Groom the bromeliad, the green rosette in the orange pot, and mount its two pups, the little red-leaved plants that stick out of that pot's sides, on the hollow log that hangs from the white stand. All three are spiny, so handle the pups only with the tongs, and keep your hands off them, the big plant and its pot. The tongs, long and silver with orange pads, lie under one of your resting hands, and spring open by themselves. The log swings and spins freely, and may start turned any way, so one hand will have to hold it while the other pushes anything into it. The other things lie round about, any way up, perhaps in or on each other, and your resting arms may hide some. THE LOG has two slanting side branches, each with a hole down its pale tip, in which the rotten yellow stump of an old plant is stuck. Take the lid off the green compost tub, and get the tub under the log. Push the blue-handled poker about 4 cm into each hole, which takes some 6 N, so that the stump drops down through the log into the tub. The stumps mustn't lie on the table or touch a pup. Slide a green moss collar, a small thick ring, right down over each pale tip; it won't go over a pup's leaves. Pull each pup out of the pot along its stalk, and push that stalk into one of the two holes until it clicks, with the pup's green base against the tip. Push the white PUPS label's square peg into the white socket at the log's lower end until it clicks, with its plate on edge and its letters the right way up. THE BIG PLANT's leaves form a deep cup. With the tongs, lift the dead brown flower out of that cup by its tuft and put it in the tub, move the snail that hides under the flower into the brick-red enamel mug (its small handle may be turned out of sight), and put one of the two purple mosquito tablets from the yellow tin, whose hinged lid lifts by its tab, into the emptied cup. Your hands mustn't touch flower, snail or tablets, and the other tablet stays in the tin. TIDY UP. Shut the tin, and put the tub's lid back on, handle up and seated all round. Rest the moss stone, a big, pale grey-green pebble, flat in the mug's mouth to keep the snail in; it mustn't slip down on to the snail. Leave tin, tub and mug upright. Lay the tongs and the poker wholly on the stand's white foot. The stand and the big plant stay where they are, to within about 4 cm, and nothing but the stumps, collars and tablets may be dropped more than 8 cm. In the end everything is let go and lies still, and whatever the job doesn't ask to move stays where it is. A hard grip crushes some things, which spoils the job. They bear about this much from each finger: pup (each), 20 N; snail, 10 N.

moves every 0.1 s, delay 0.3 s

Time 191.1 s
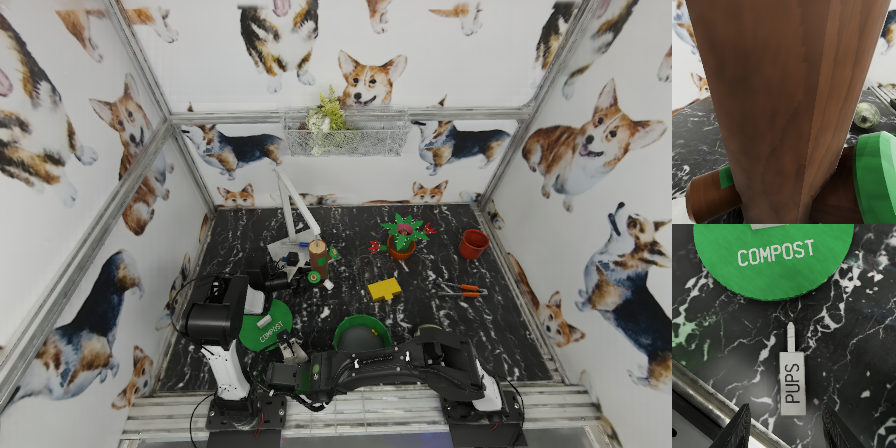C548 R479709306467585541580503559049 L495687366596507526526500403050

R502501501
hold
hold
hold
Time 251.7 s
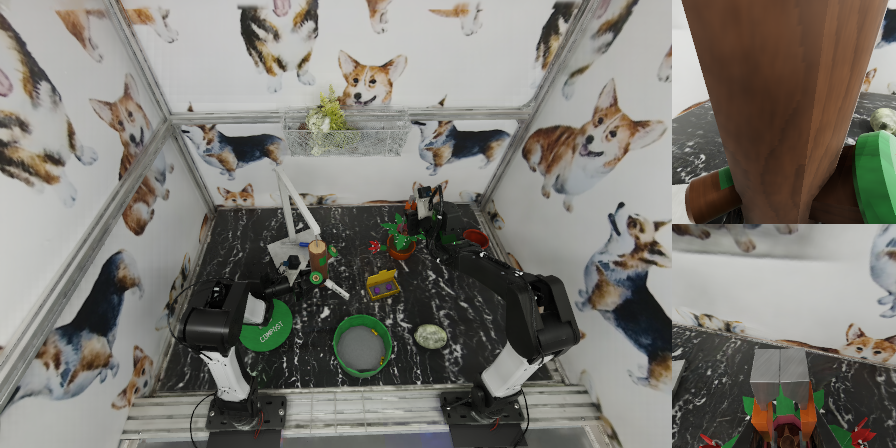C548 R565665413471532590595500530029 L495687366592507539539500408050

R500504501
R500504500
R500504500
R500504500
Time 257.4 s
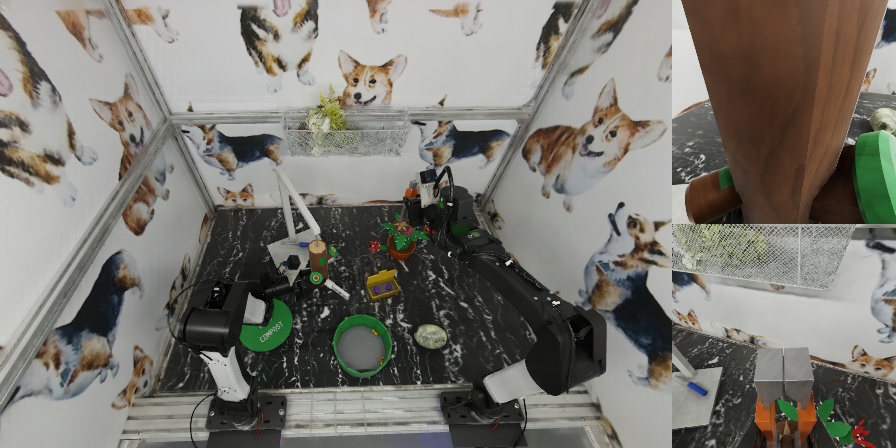C548 R557640399465530589593501536025 L495687366592507539539500408050

R488515461495500498500
R488517461495500498500
R489520461495501498500
R490523462495501498500
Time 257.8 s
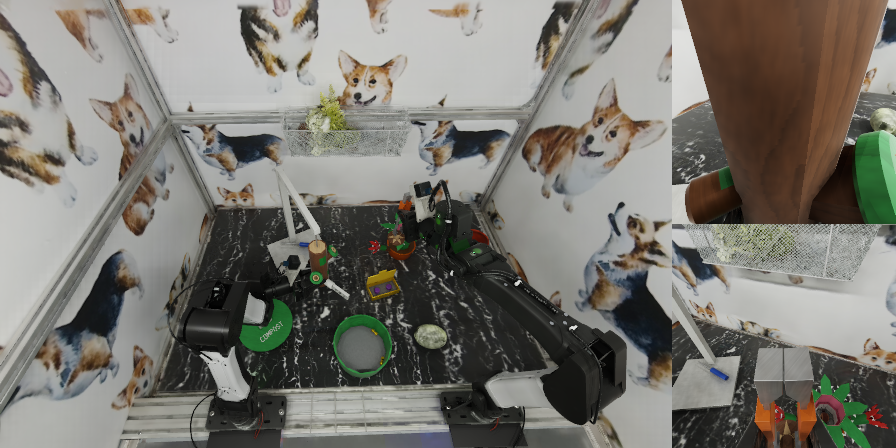C548 R551639386461530587591501540025 L495687366592507539539500408050

R490523462496502498500
R491523462496502498500
R492523464496502498500
R494523464497503498500
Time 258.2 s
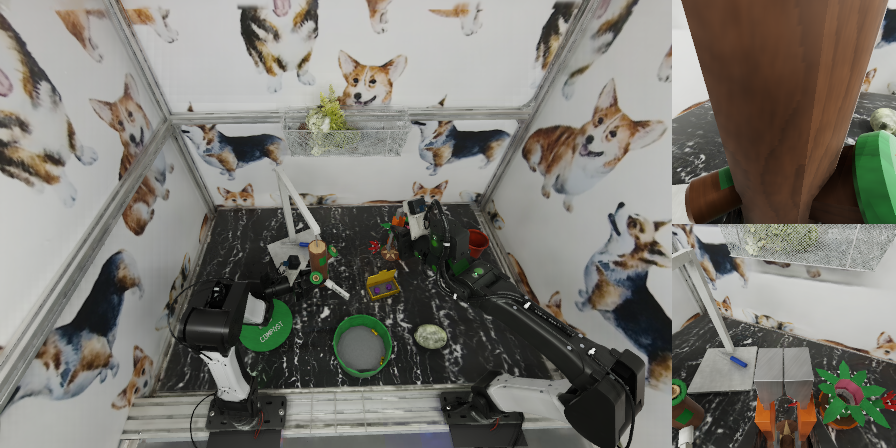C548 R545641373458530586590501544025 L495687366592507539539500408050

R495525464497503498500
R496526465497503498500
R496526466497503498500
R496527466497503498500
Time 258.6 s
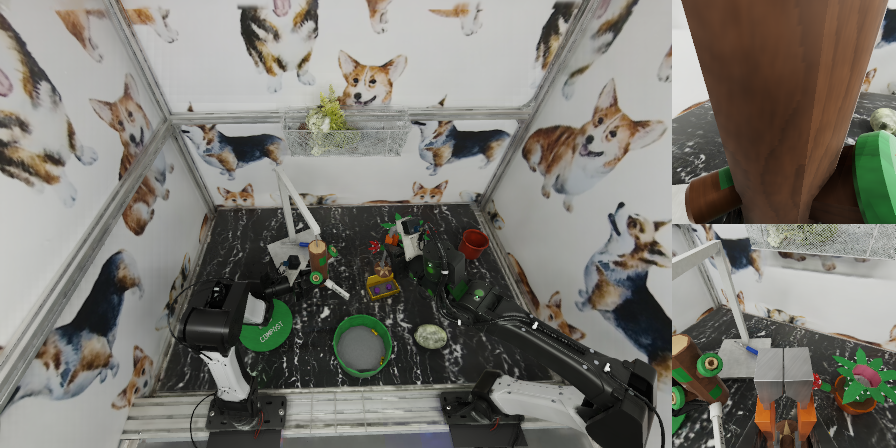C548 R540644361455530584588502547025 L495687366592507539539500408050

R496528467497503498500
R497530467498502497500
R498531467498502497500
R497531466498501497500
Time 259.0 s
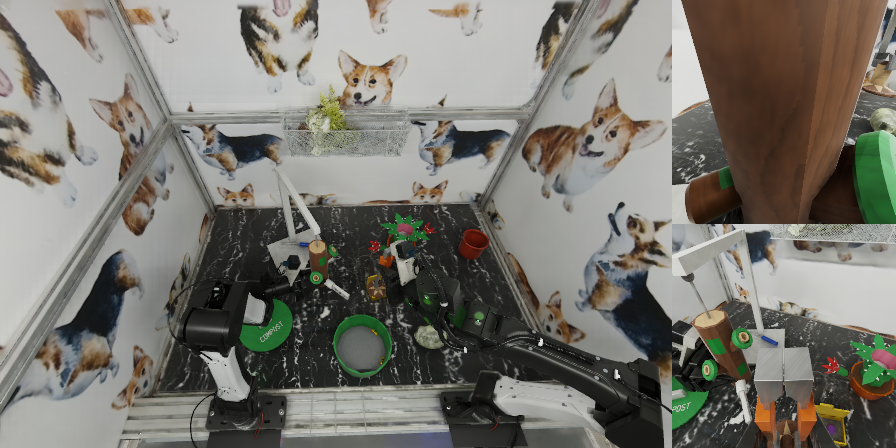C548 R535648348452530582587504550025 L495687366592507539539500408050

R501523479499503497500
R502523480499503497500
R502523480499503496500
R499526476499501496500
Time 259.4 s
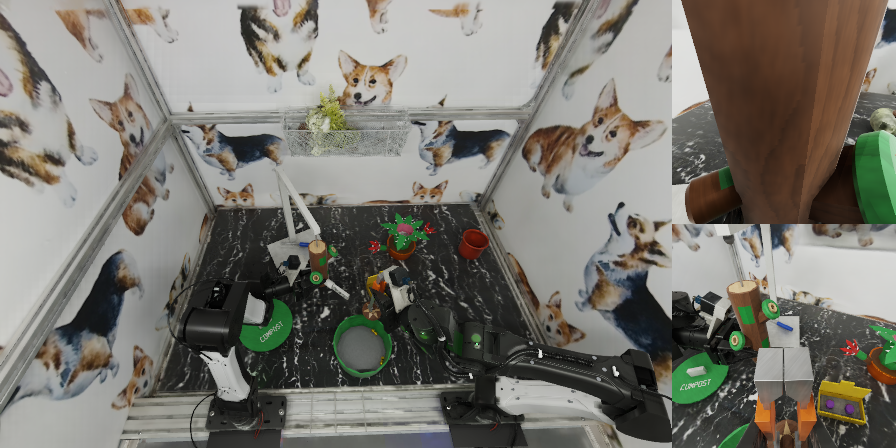C548 R531655335448531579584504554025 L495687366592507539539500408050

R500525480499501495500
R504523488500503495500
R504522491500503494500
R504522492500503494500
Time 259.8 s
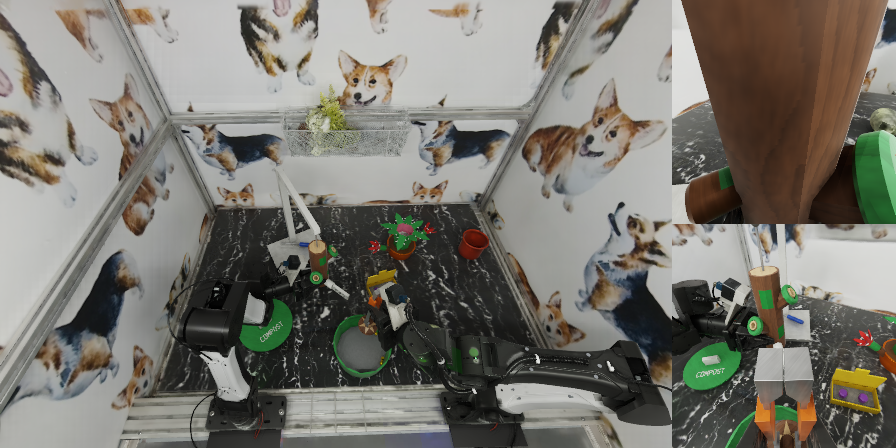C548 R528659327445532577582505556025 L495687366592507539539500408050

R503521492500502494500
R504521493500502493500
R504520494501502493500
R505520494501502493500
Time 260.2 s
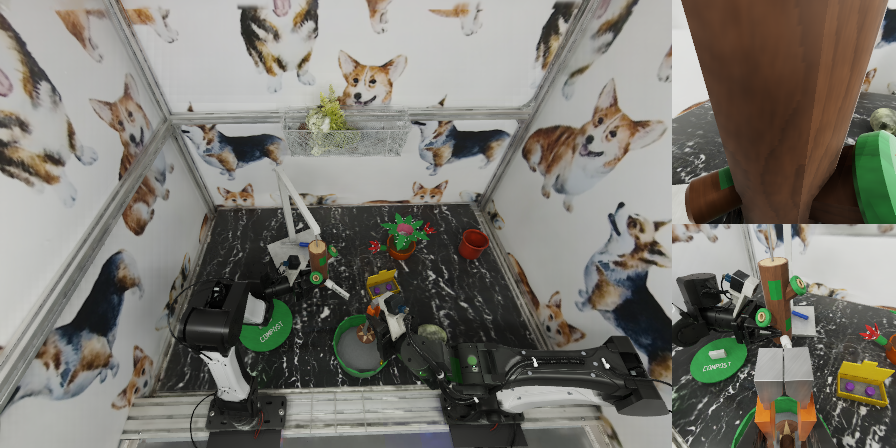C548 R527661323444532577582506557025 L495687366592507539539500408050

R505521494501502493500
R505520496501502493500
R505518498501503493500
R506516500501503493500
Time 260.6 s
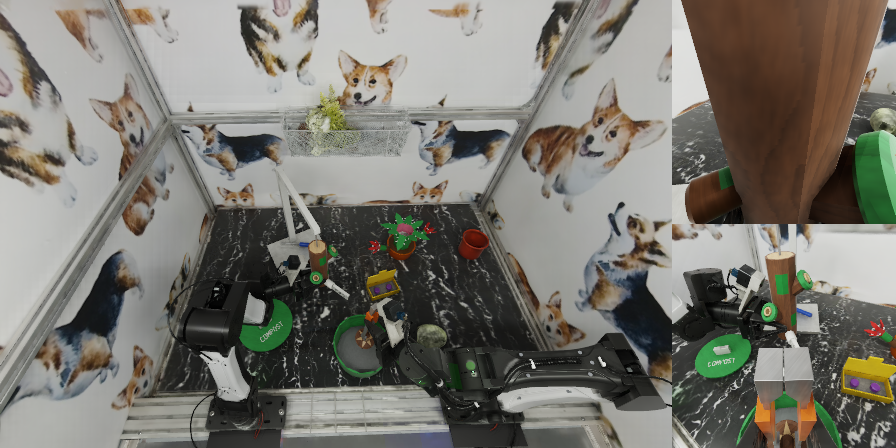C548 R527662320443532576581506558025 L495687366592507539539500408050

R506515501501503493500
R507514501501503493500
R507514501501503493500
R506513501501502494500
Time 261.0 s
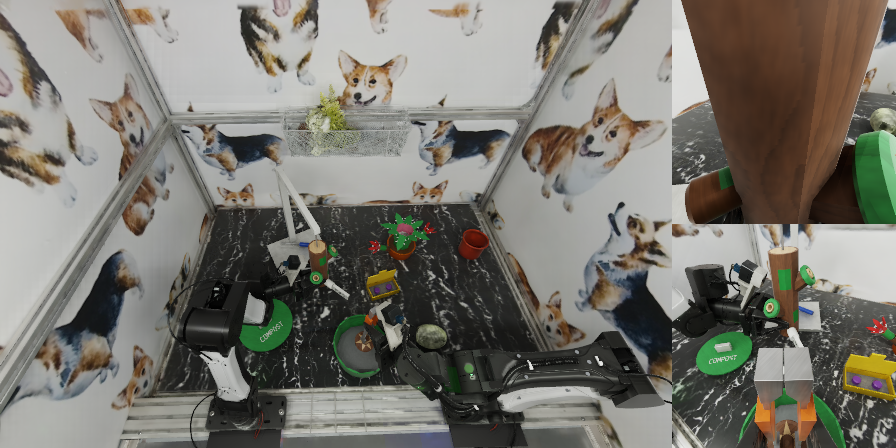C548 R526663319443532576581506558025 L495687366592507539539500408050

R505510501501501496500
R503506501
R501502500
hold
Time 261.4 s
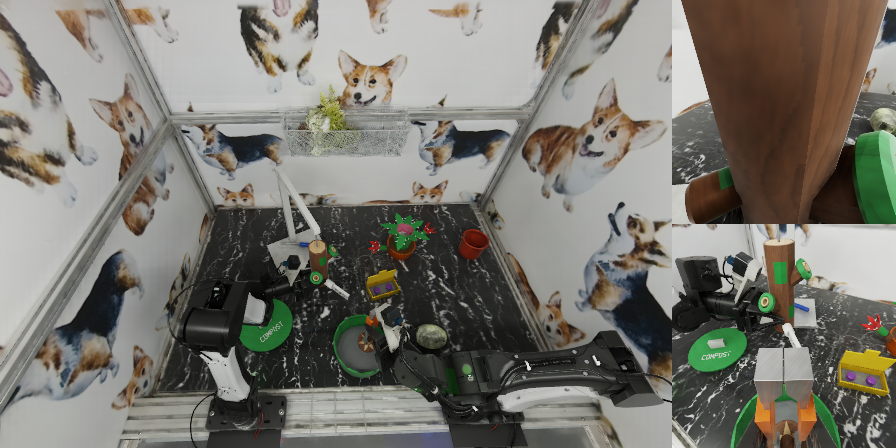C548 R527666320446534577582502557025 L495687366592507539539500408050

hold
hold
R497505500499500502500
R494510500498499504500
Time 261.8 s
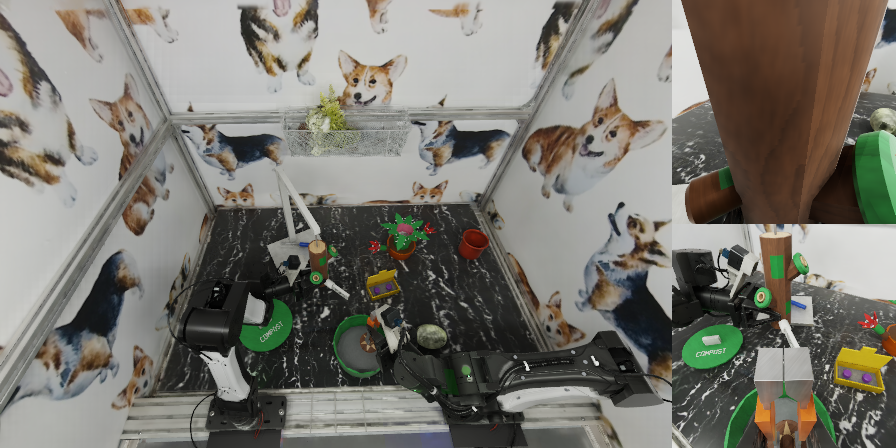C548 R528667320447534578583501556025 L495687366592507539539500408050

R494519500498499504500
R495523500498499505500
R495523500498499504500
R495519500499499505500
R494514500499499505500
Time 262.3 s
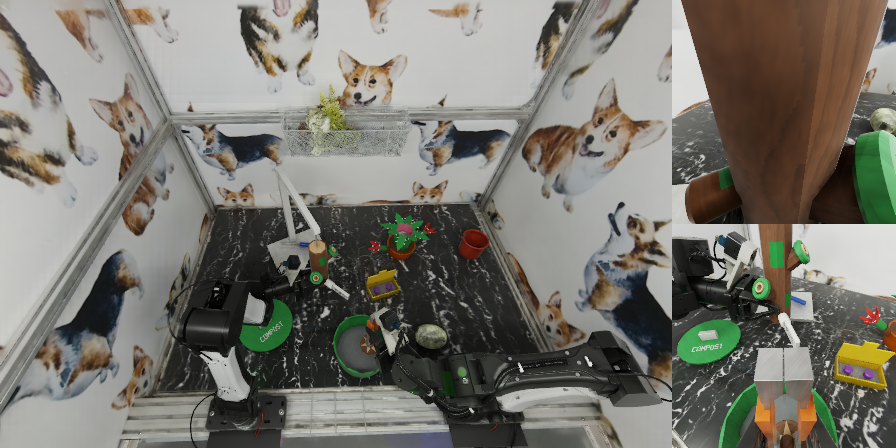C548 R528672320448535578583499556025 L495687366592507539539500408050

R494506500499499505500
R493503500499499505500
R494503500499499505500
R496506500499499503500
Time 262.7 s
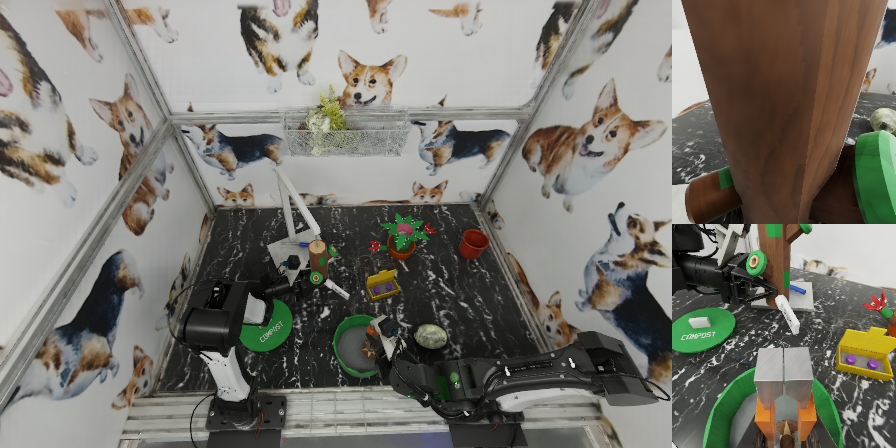C548 R529681320448536578583498556025 L495687366592507539539500408050

R497507500
R496506500
R496506500
R496505500499499502500
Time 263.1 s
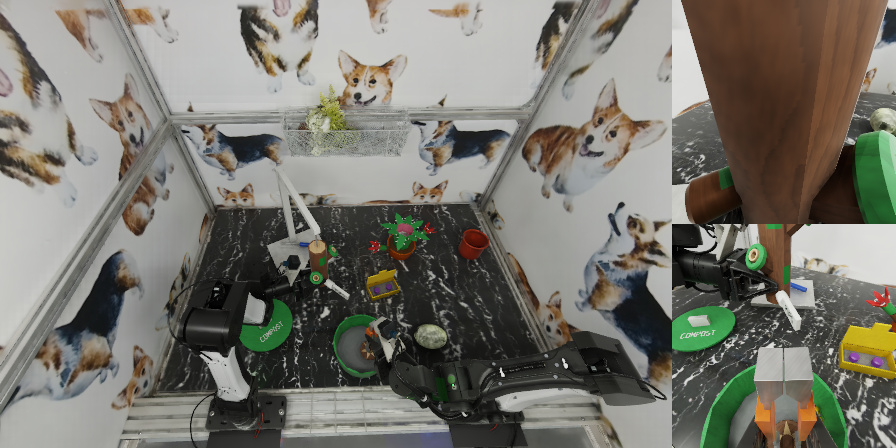C548 R529683320448536578583499556025 L495687366592507539539500408050

R496501500
R495499500499499503500
R496499500
R496499500
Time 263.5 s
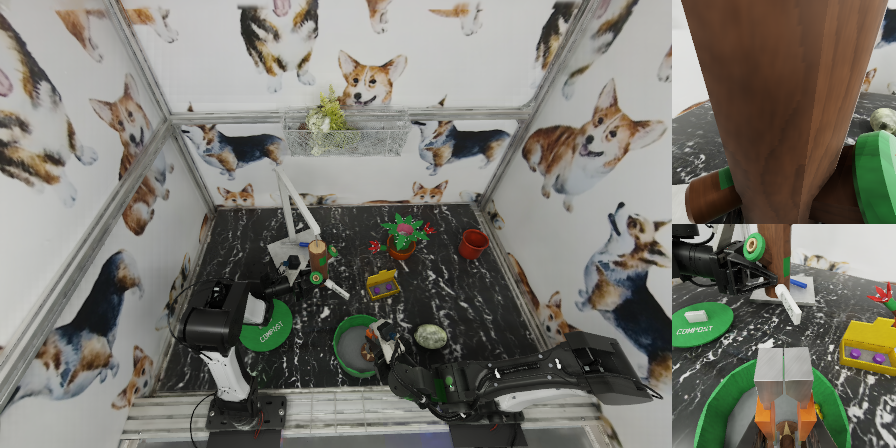C548 R529686320448536578583499556025 L495687366592507539539500408050

R497499499
R497499500
R497499500
R498500500
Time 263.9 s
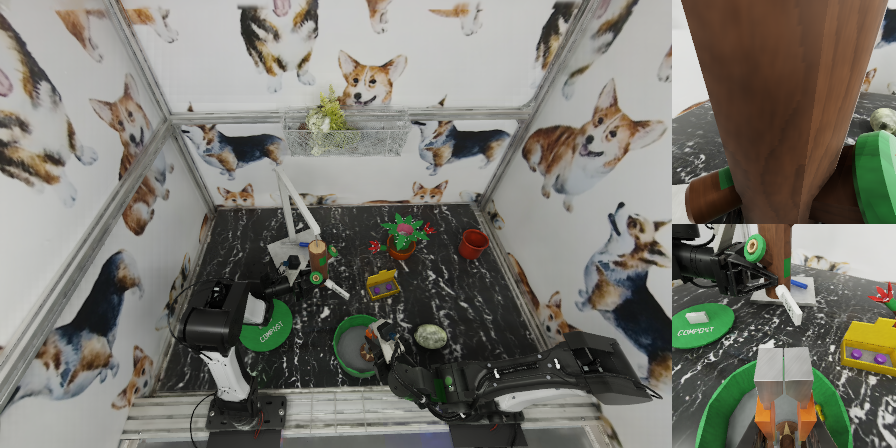C548 R528686320448536578583499556025 L495687366592507539539500408050

hold
hold
hold
hold
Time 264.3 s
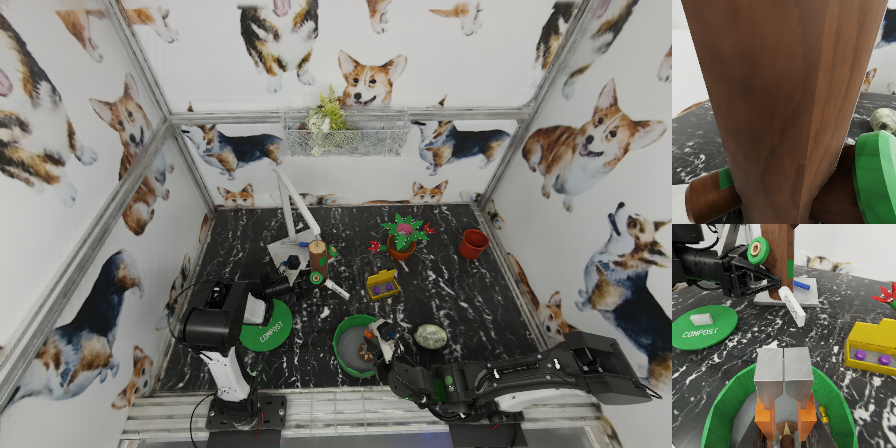C548 R528686319446535577582501557025 L495687366592507539539500408050

R500500500500501499504
hold
hold
hold
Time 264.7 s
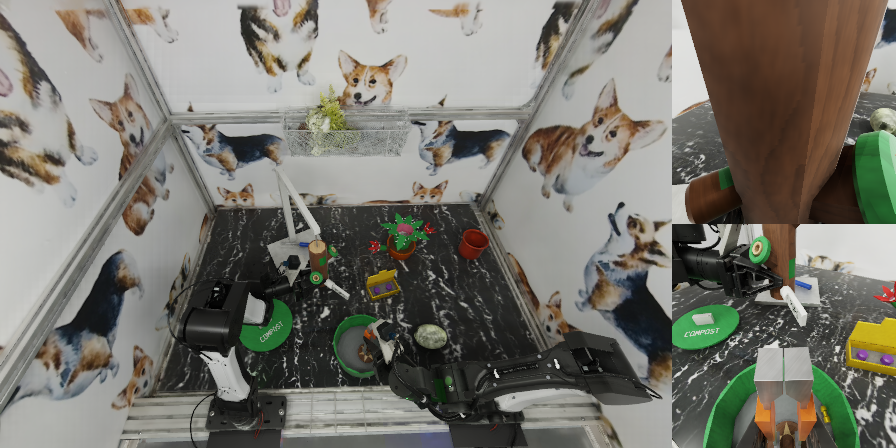C548 R527686319446535576582502557025 L495687366592507539539500408050

R501498501
R500498501
R500497501
R500497501
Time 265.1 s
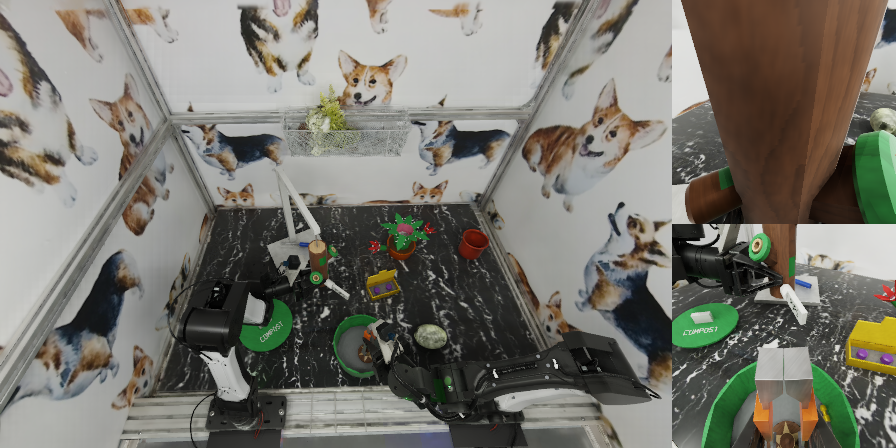C548 R528686319446536576582501557029 L495687366592507539539500408050

R499496501
R499497501
R499498500
hold
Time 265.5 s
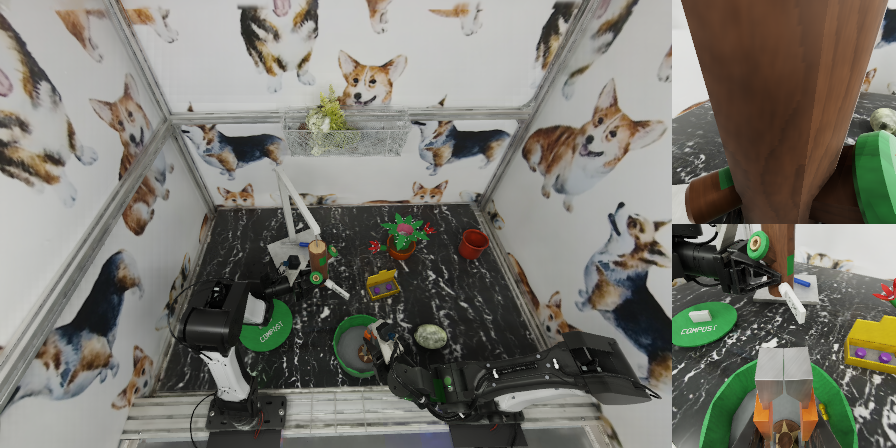C548 R528686319447536577582500557029 L495687366592507539539500408050

hold
hold
R503492500500500497500
R507485500500500494500
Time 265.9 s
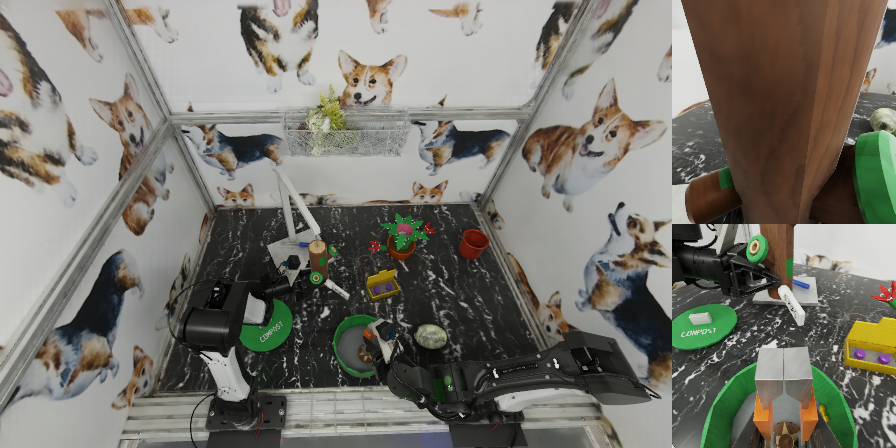C548 R528686320447536577583501556029 L495687366592507539539500408050

R506471500500500495500
R505462500500499498500
R503463500500498499500
R501468500500497499500
R502479507500496498500
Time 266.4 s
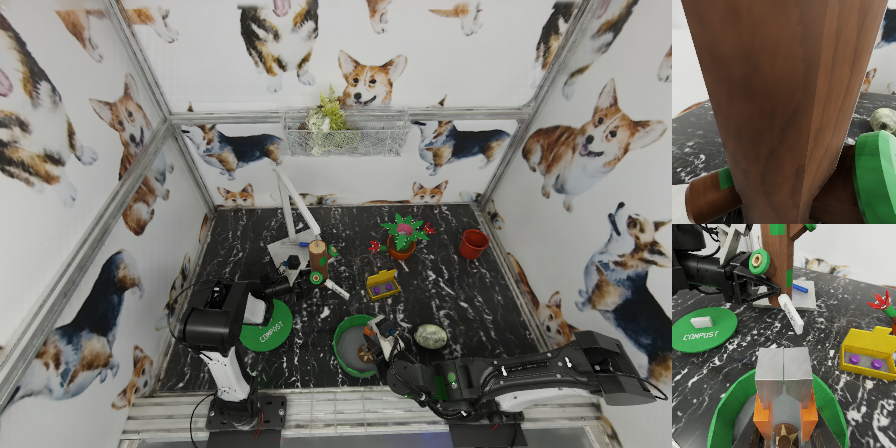C548 R527679320448536577583499556029 L495687366592507539539500408050

R503485512500495498500
R508491523500495498500
R510491528501495498500
R508492524501495499500
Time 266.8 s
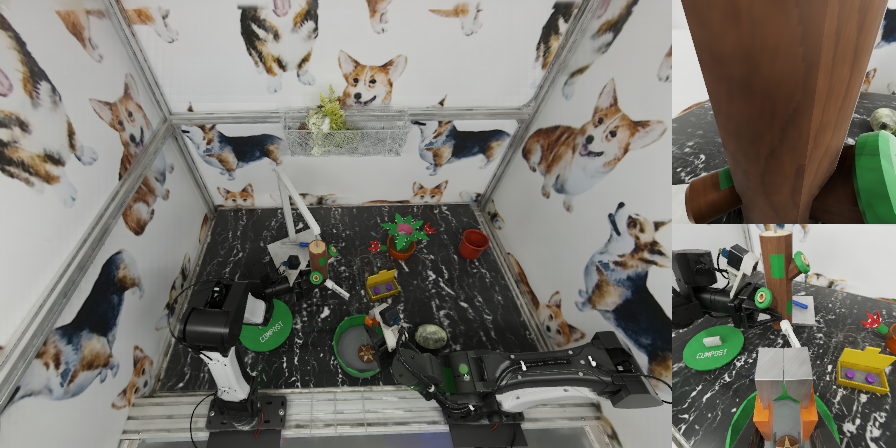C548 R528667322447534578583502556029 L495687366592507539539500408050

R506490523501494500500
R506488525502495502500
R508484530502496503500
R502484519503495504500
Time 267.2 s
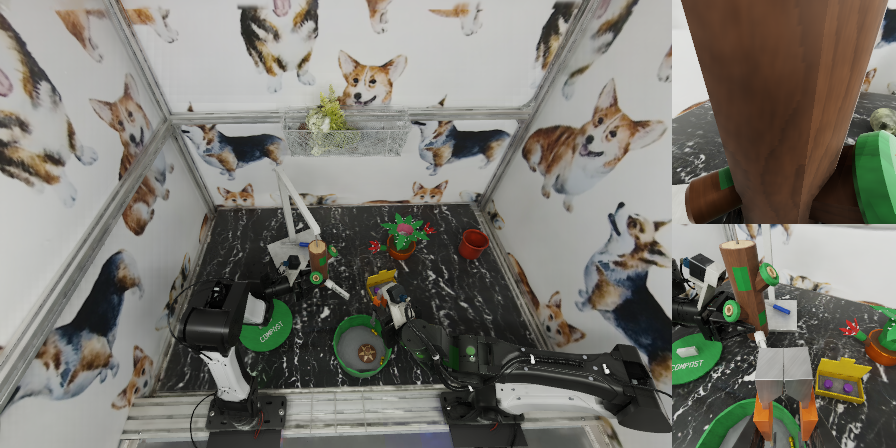C548 R533665333451536580585500552029 L495687366592507539539500408050

R500482519503495504500
R501480523504495504500
R507478533504498504500
R502483524504497504500
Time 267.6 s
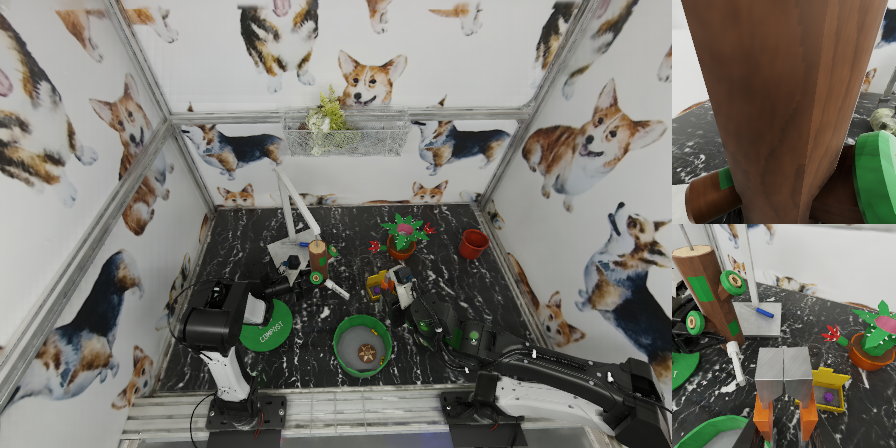C548 R539664343454537581587499549029 L495687366592507539539500408050

R500484522503496503500
R501483524504496503500
R507480534504498503500
R503482524504497503500
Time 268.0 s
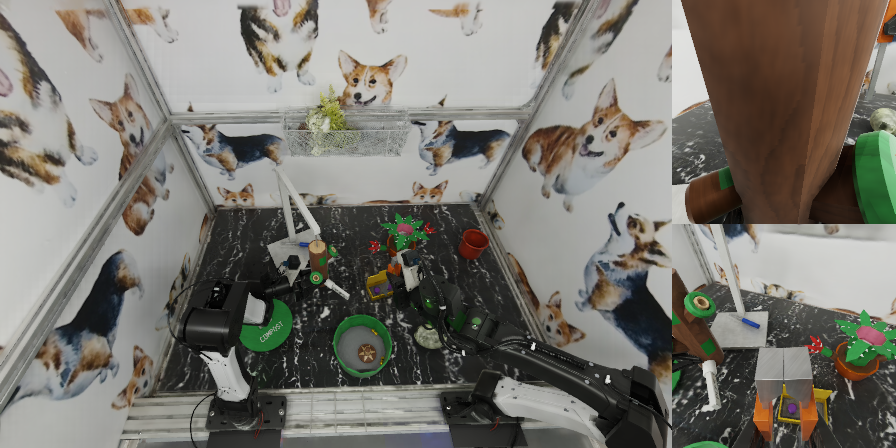C548 R543661353458535583589500545029 L495687366592507539539500408050

R502482524504496503500
R503482526505497503500
R508480535505499503500
R504482525505498502500
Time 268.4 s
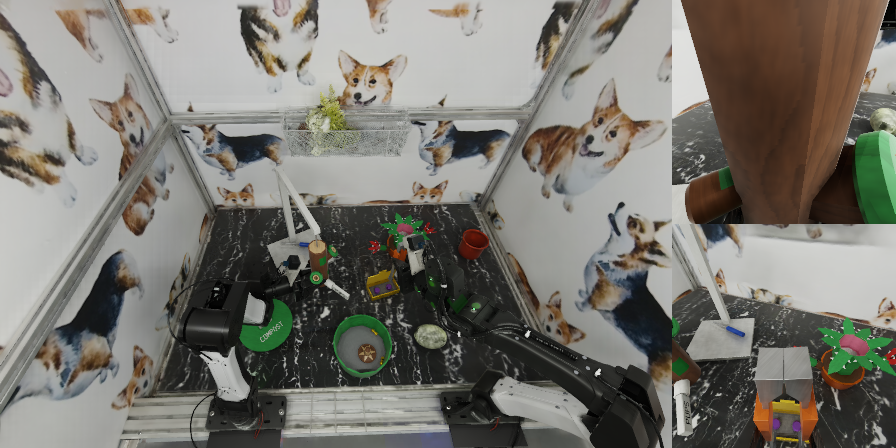C548 R548659363462536585591500541029 L495687366592507539539500408050

R502481524505497502500
R505480527505498502500
R509480536505499502500
R506483527505499502500
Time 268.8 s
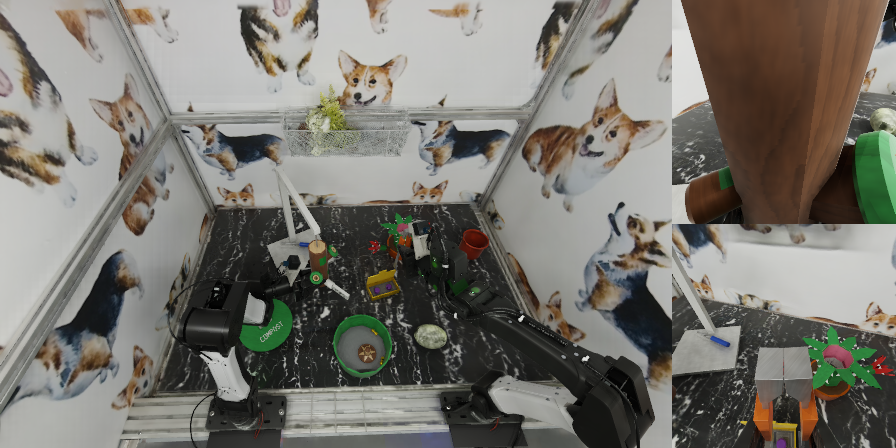C548 R553657372466535587593500537029 L495687366592507539539500408050

R504484525505498502500
R505483528505498502500
R509480536505499502500
R507482527505499501500
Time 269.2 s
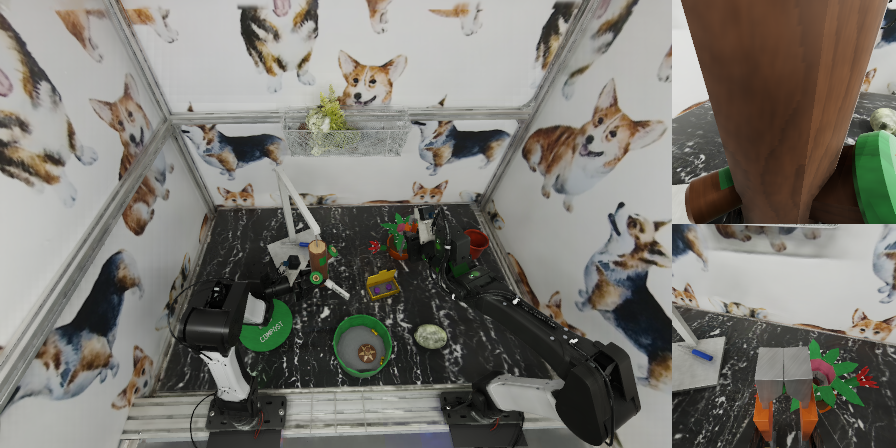C548 R558655382470535589595500532029 L495687366592507539539500408050

R505483526505498501500
R505483526505498501500
R505484529505498501500
R505487521504498501500
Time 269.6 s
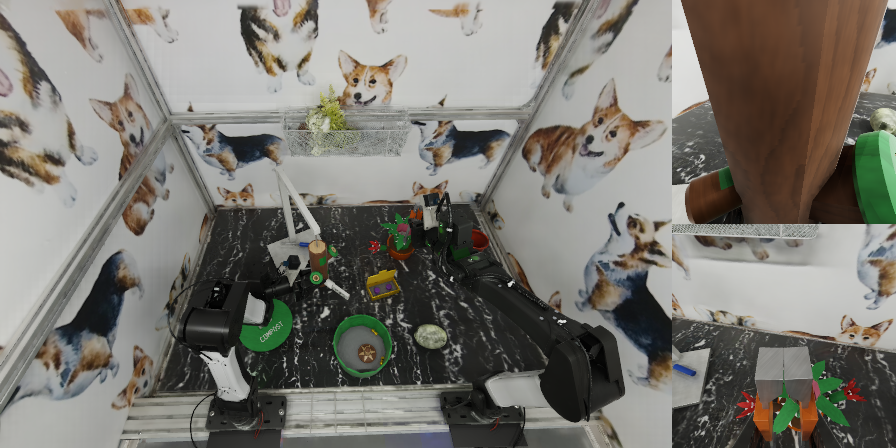C548 R563652392474534590596501527029 L495687366592507539539500408050

R502489517504497501500
R499489515505497501500
R499490516505497501500
R498496511505497501500
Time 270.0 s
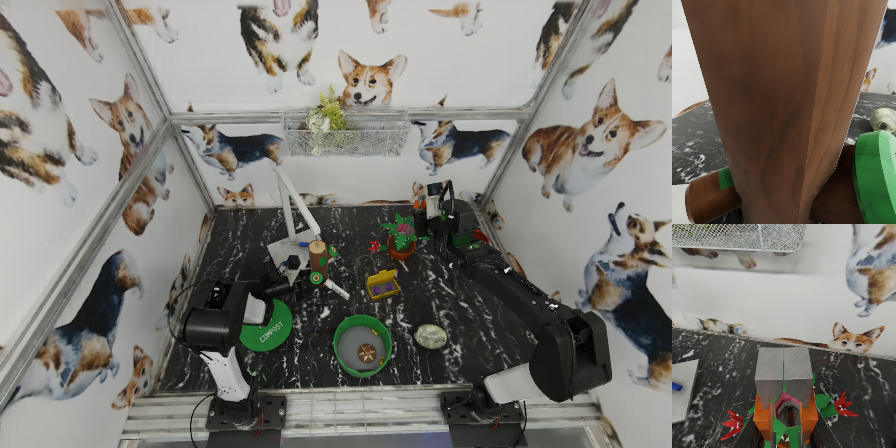C548 R567650400477534591597501524029 L495687366592507539539500408050

R496498507504496500500
R495498504504496500500
R495502502504496500500
R495505502503496500500
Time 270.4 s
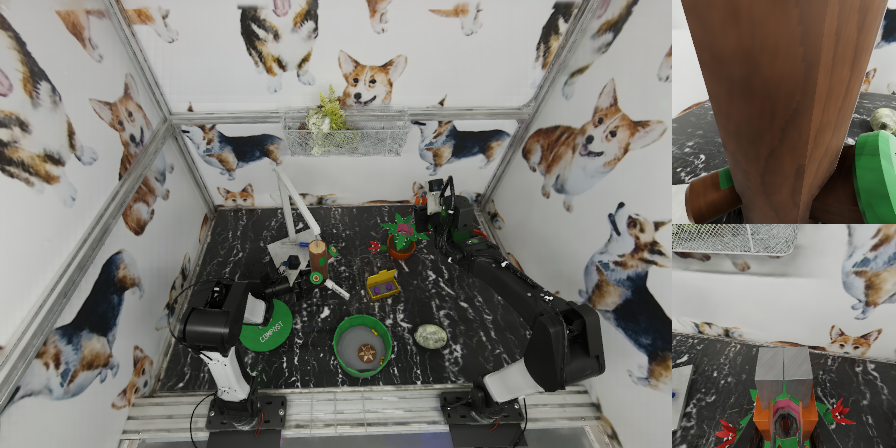C548 R568651404478533592597501523029 L495687366592507539539500408050

R496509501502496500500
R496510501501496500500
R496509501501496500500
R495507501501496500500
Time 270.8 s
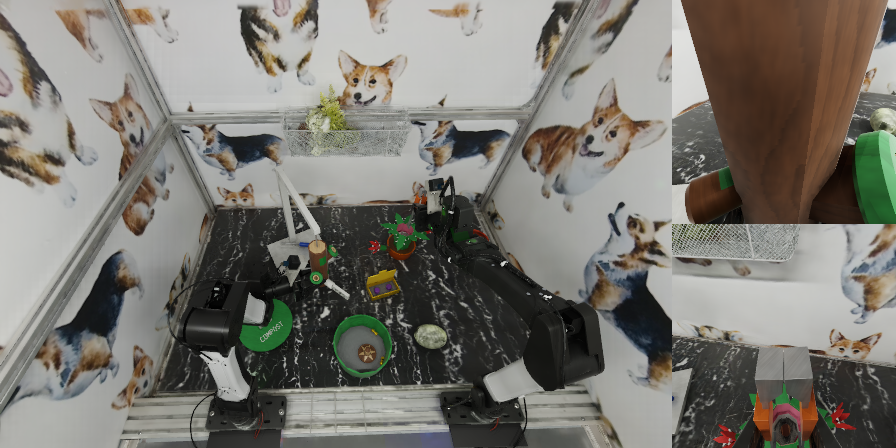C548 R568650404478531592597501523029 L495687366592507539539500408050

R495506500501496500500
R495506500501496500500
R495506500501496500500
R496505500501497500500
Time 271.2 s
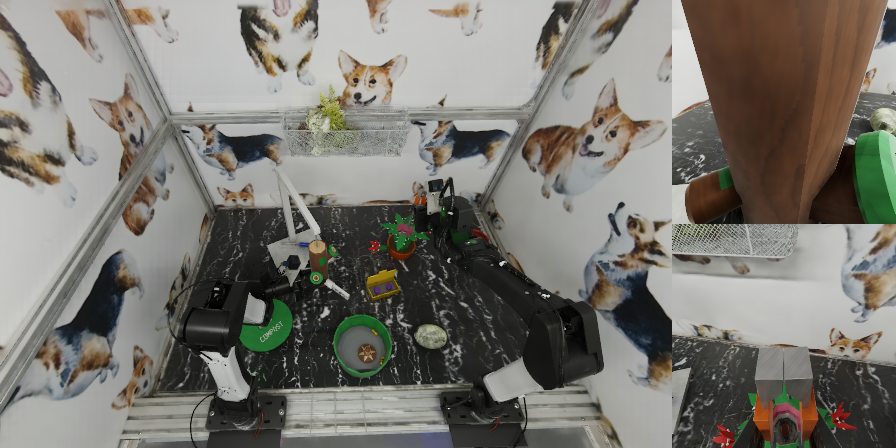C548 R568651405478531592597501523029 L495687366592507539539500408050

R497502500
hold
R499498500
hold
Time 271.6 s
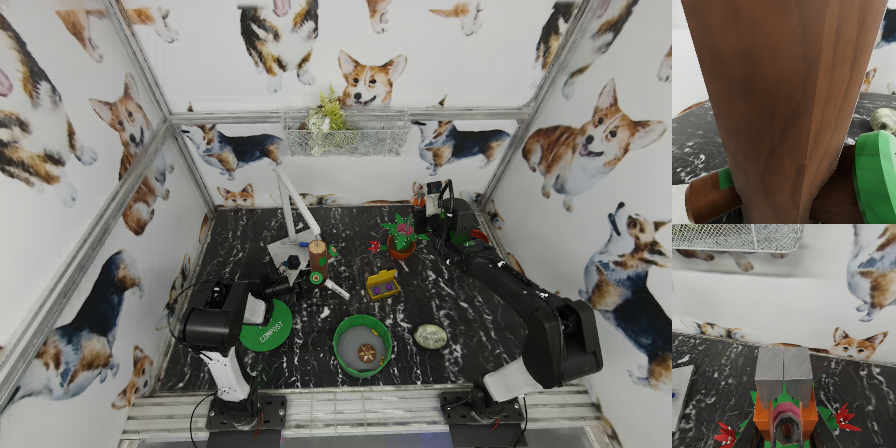C548 R567653405475531592597501525029 L495687366592507539539500408050

hold
hold
hold
R495505504498493499492
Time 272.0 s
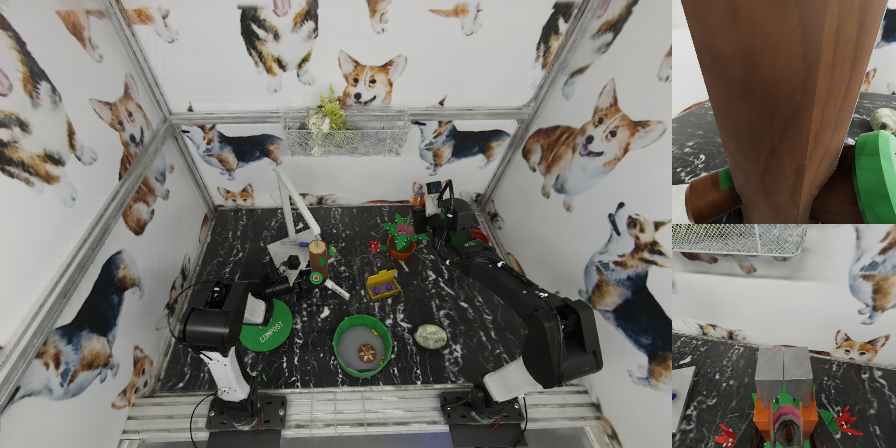C548 R567652405475530592596501526029 L495687366592507539539500408050

R489509508495486498492
R491509517495486498495
R494502520497488498500
R495494515499491499500
R497496509500494500500
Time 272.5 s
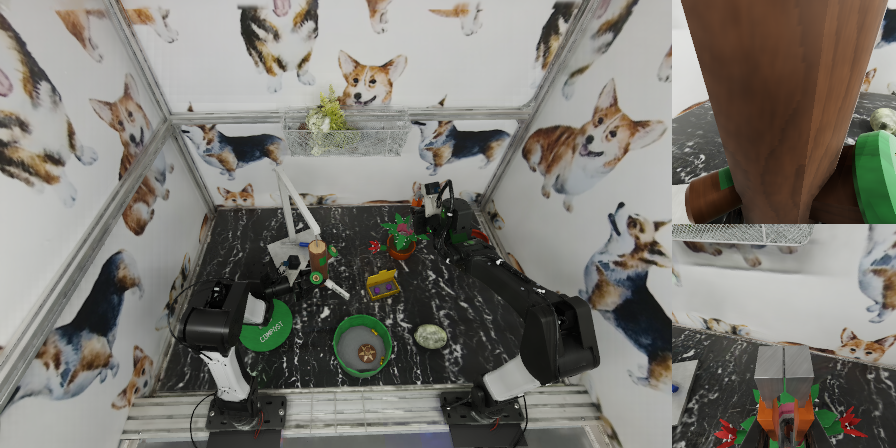C548 R566656407470533589595501532022 L495687366592507539539500408050

R497500506500496500500
R498503506
R499504505
R499502504
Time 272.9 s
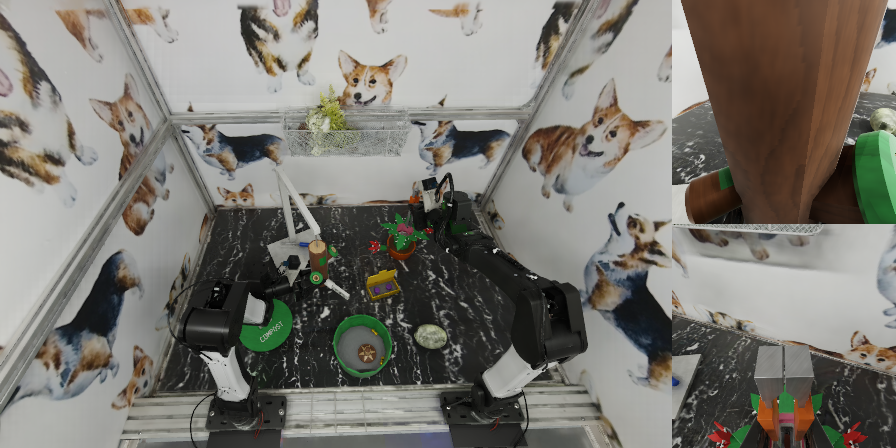C548 R566657411463535586592501539022 L495687366592507539539500408050

R499501502
R499504501
R500507501
R500505501
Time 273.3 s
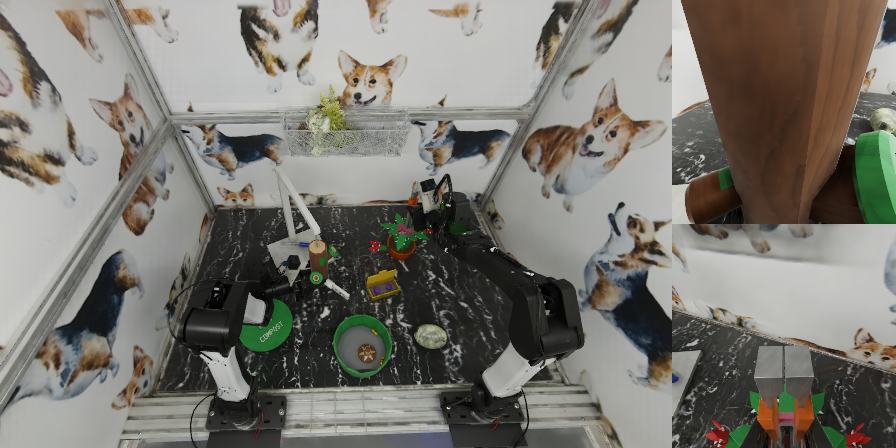C548 R565660412462536586592501540022 L495687366592507539539500408050

R500502501
hold
hold
hold
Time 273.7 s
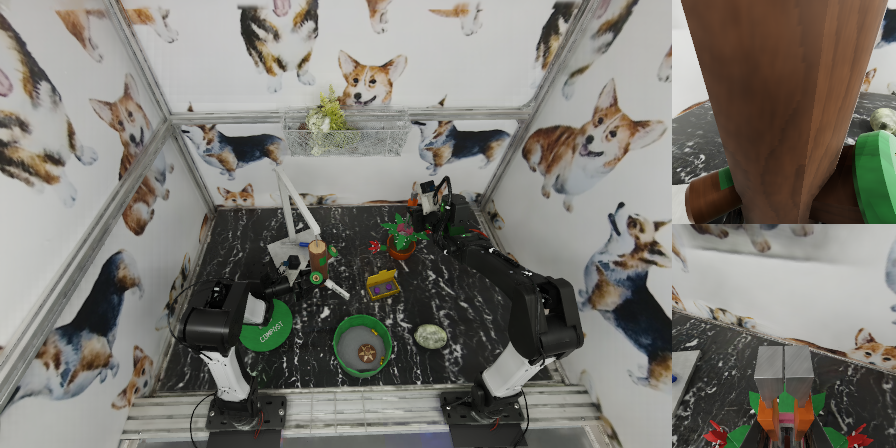C548 R565661412462535586592501540022 L495687366592507539539500408050

hold
R500502500499499500505
R499502500499499500505
hold
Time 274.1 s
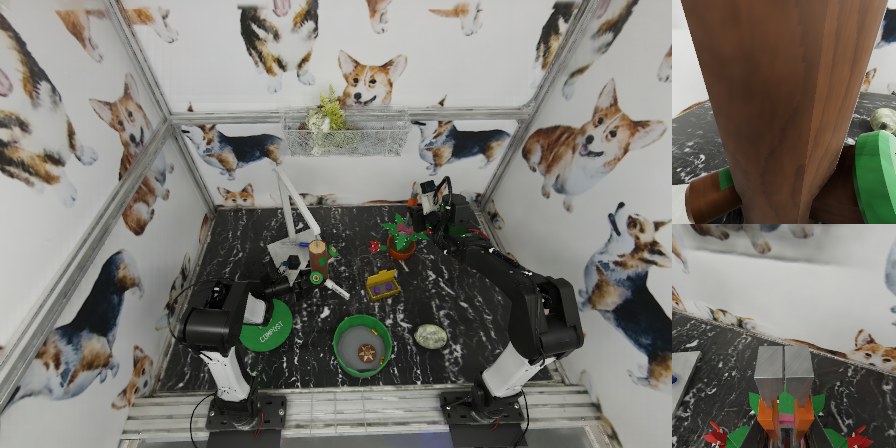C548 R565661413462535586592501540022 L495687366592507539539500408050

hold
hold
hold
hold
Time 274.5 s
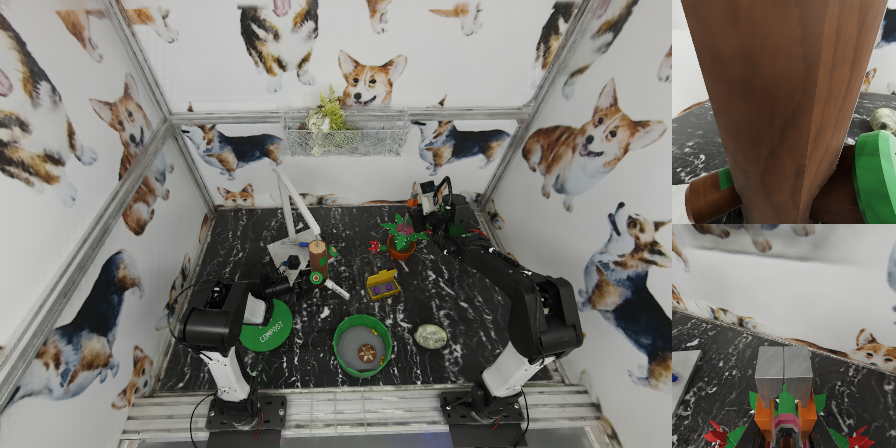C548 R565661413461535585591501541027 L495687366592507539539500408050

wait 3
R499500503
R498500505502500500500
R498505505
R498506504
R499508503503501500500
R499512501
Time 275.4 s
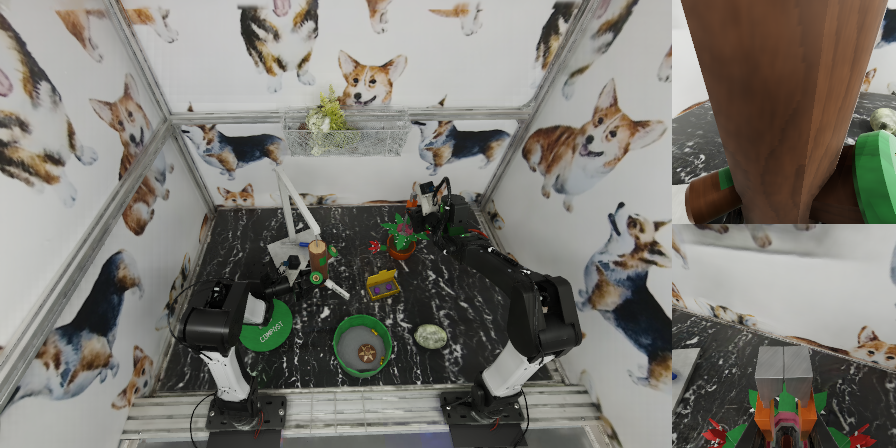C548 R565663413461536585591501541027 L495687366592507539539500408050

R500515501
R500516502
R500515502503500501500
R500514502503500501500
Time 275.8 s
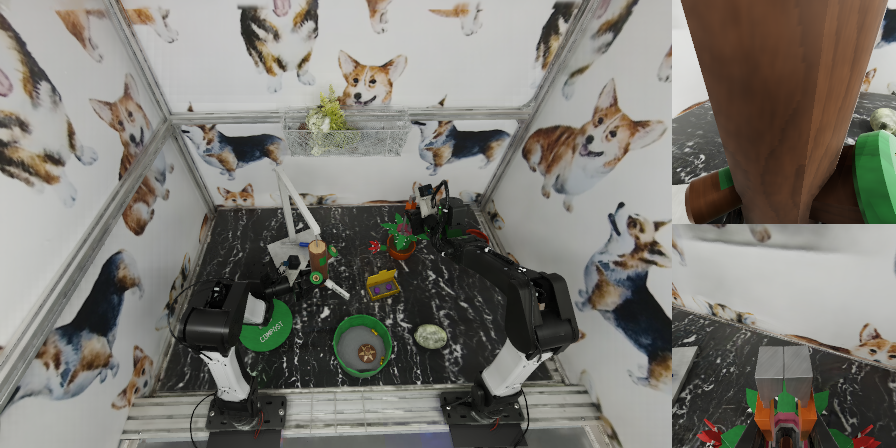C548 R565667413461536585591501541027 L495687366592507539539500408050

R500513501503501500500
R499510501503500500500
R500508501503501500500
R501504501503501500500
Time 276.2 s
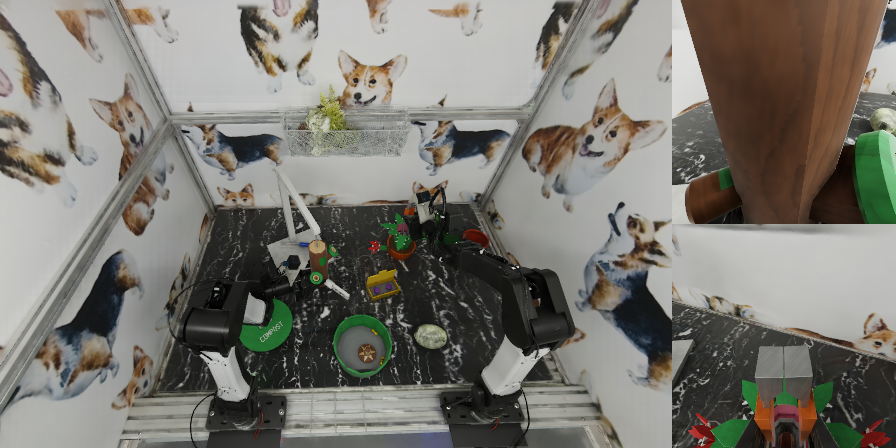C548 R565673413461537585591501541027 L495687366592507539539500408050

R500504501
R501505501
R501508500
R501510499501501500500
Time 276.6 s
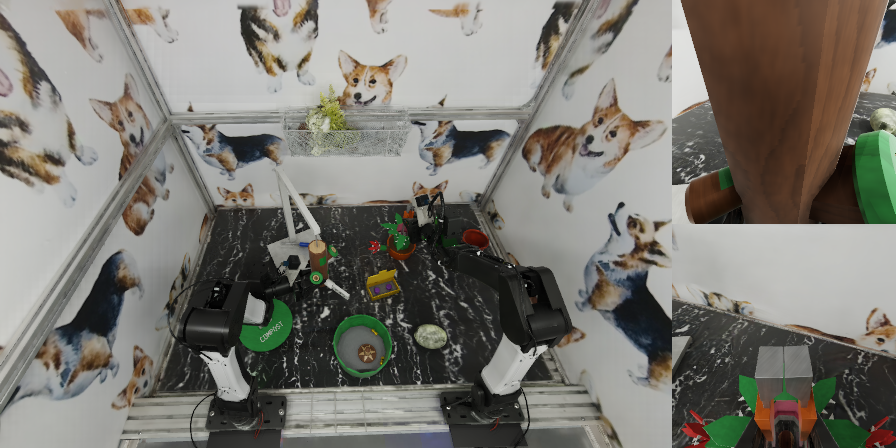C548 R565676414461537585591501541027 L495687366592507539539500408050

R500508500
R500503501
R501501501
hold
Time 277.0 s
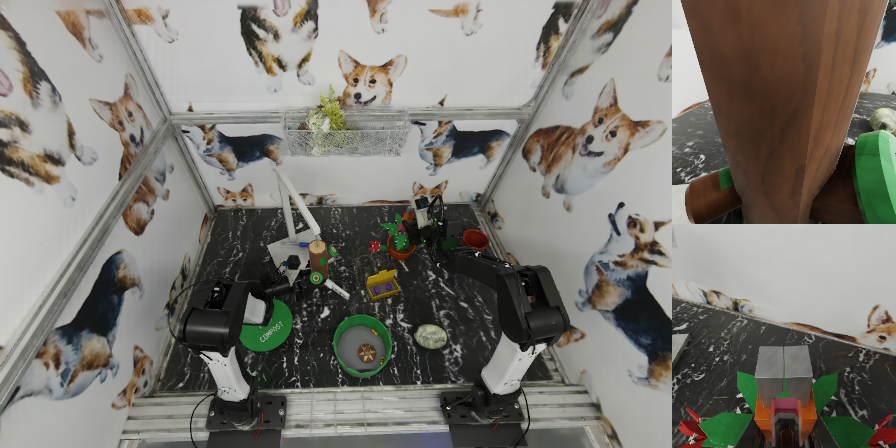C548 R565679413461537585591501541027 L495687366592507539539500408050

hold
hold
hold
hold
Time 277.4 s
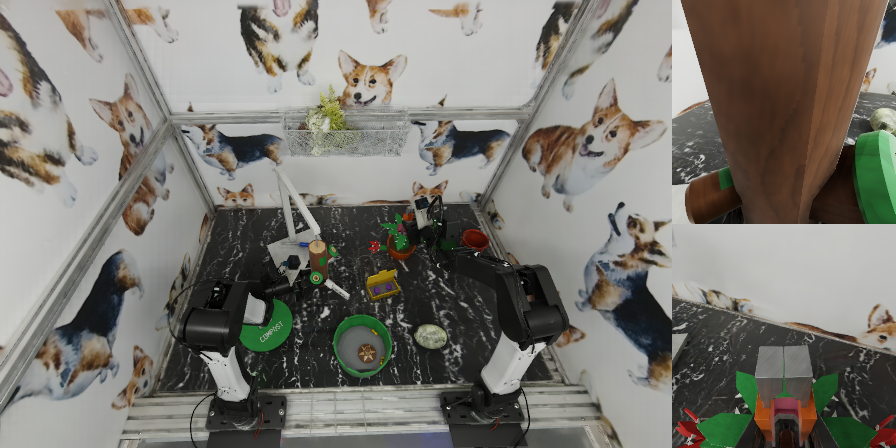C548 R565679414461536585591501541027 L495687366592507539539500408050

hold
hold
hold
hold
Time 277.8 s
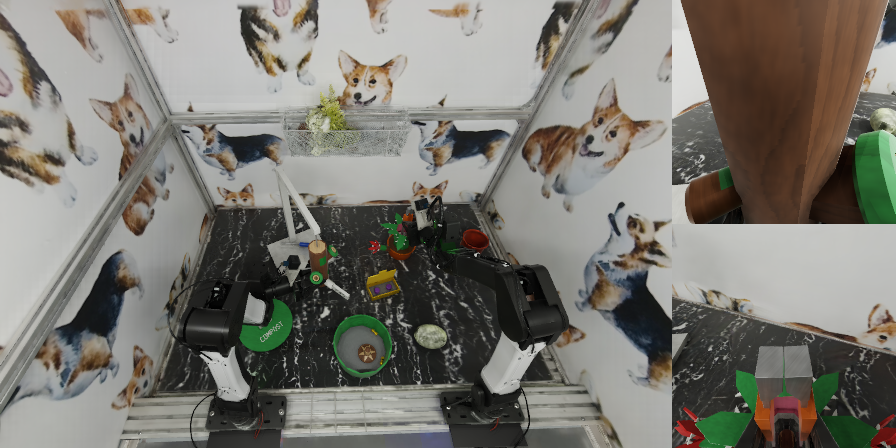C548 R565679413461536585591501541027 L495687366592507539539500408050

hold
hold
R499500499499500500495
R499500499499500500495
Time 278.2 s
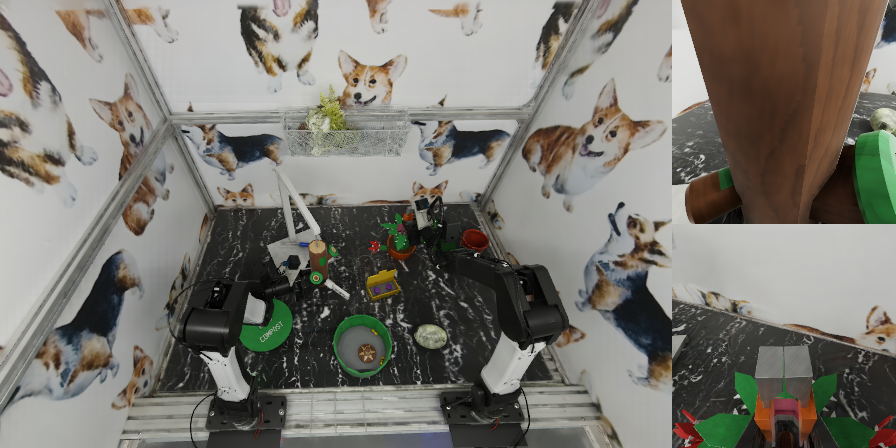C548 R565679414462535586591501540027 L495687366592507539539500408050

hold
hold
hold
hold
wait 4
